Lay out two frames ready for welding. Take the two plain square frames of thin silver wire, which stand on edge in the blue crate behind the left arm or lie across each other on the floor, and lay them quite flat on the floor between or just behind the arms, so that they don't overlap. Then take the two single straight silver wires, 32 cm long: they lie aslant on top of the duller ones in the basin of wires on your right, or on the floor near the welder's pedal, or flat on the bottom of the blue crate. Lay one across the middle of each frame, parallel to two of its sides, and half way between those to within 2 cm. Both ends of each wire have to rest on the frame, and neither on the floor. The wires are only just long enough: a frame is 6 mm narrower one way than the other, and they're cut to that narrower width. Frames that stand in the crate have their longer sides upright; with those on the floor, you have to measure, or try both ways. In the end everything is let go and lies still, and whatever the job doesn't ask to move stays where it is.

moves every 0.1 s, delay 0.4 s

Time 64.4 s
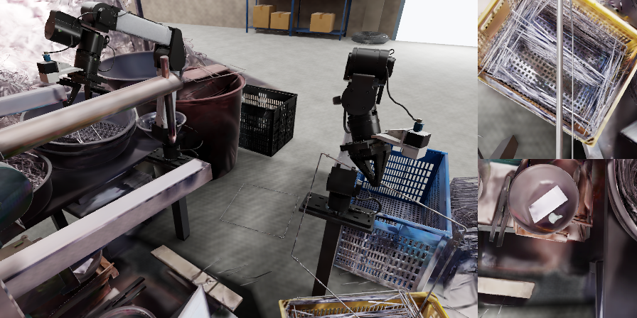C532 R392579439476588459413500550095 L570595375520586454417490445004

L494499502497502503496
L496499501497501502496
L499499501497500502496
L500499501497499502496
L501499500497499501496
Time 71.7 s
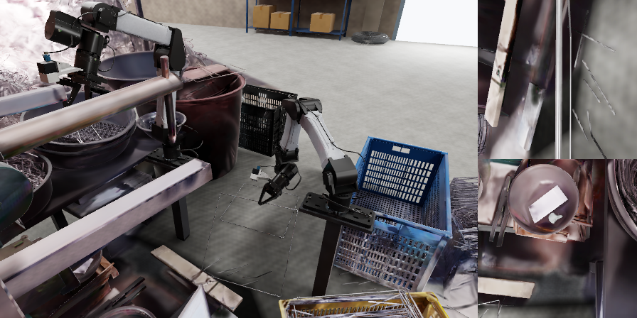C532 R392579439476588459413500550095 L520699480429552452518578560004

L499528501505502496497
L502533504511500493497
L506538507516499490496
L509546510522498487497
L510552513526497485496
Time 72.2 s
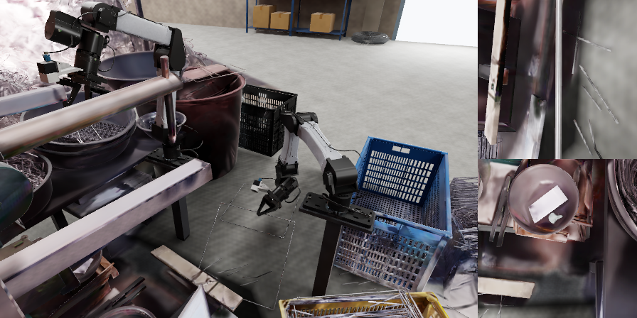C532 R392579439476588459413500550095 L518709479425549455522582553004

L512557514529496483496
L512560513529496481496
L513561511529497480495
L514560510529498480495
L514558509529498480495
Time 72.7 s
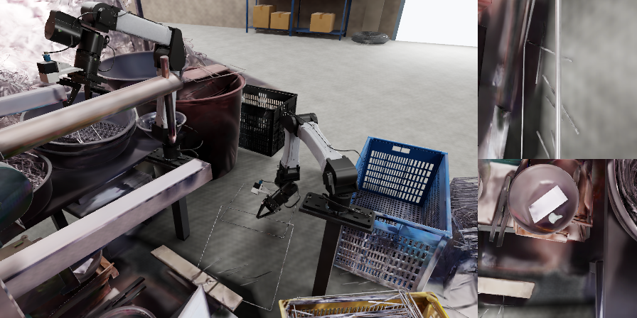C532 R392579439476588459413500550095 L519718484427560468527569567005

L514554510528499481495
L512541508522499485495
L512535507519500486495
L511530506517500488495
L510528505516500488495
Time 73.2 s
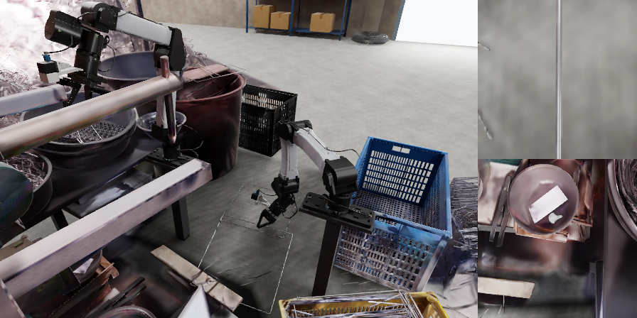C532 R392579439476588459413500550095 L521738487439579491535536586006

L509521503512500491495
L507519503510500492495
L507517503509500492496
L506518503510500492496
L506515502508500493496
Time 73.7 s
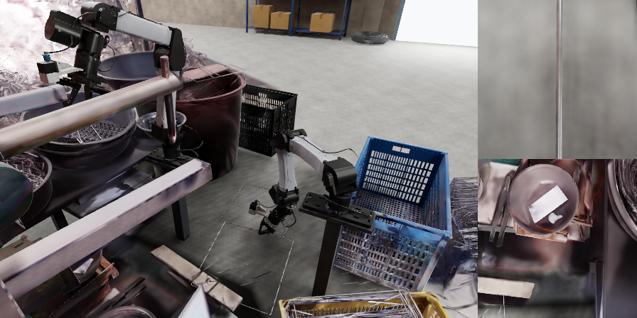C532 R392579439476588459413500550095 L522745489446584504537519591005

L506515502508501493496
L506515501508501493496
L506513501507501494496
L506512501506501494496
L506510500505501495496
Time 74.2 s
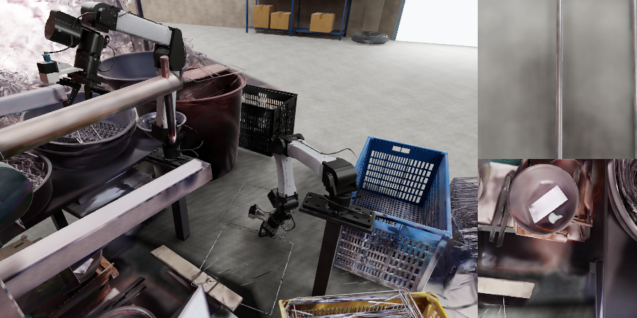C532 R392579439476588459413500550095 L523750490449585511538510592005

L506509500504501495496
L506508500503501495496
L505507500502501495496
L505507499502501495496
L505507499502501495496
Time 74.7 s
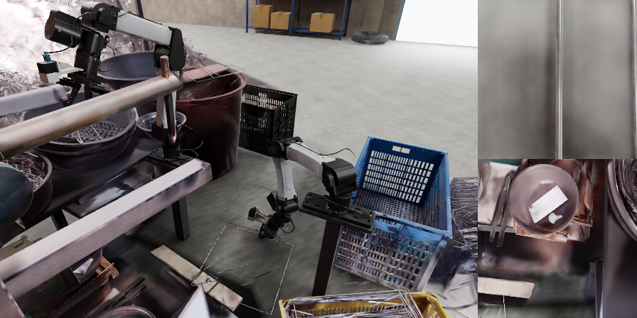C532 R392579439476588459413500550095 L523751490451586515538505592004

L505506498501501496496
L505505498500501497496
L505503497
L504502497
L503501498
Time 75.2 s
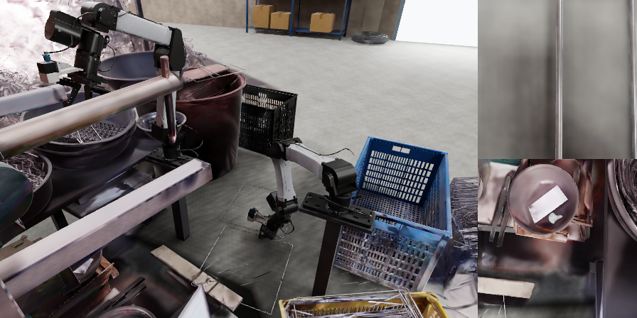C532 R392579439476588459413500550095 L523752490452586517538503593004

L502501498
L502501497
L502501497
L502501497
L501501498
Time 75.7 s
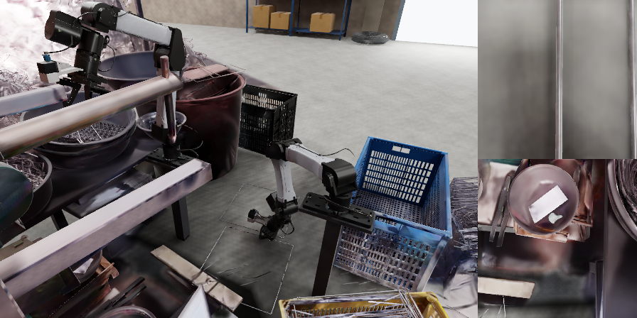C532 R392579439476588459413500550095 L524753490454587518539502592004

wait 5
R498500503500502500500 L500500499500499500532
R497500506500503500500 L500500499500499500532
R493499514500508500491 L496496504501499501518
R489499523500512501491 L493492509502499503500
R486498533499517501486 L491488514503499503500
